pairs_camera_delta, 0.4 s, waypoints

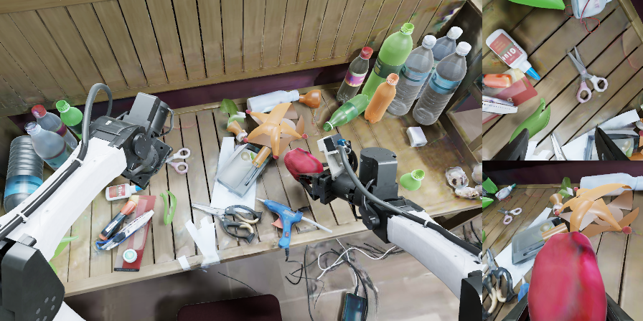R 165 29 776, -58 -27 76, 80 -36 48, 56. L -211 14 755, -12 18 98, 52 -83 22, 63. Camera 797, 0 -49 -87

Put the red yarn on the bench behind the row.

R: position x=+94 y=-47 z=+8 rotation rx=+1.1 ry=+12.9 rz=+12.1 grip=-4 | L: position x=-76 y=+22 z=-2 rotation rx=-0.7 ry=-29.9 rz=-6.7 grip=-10
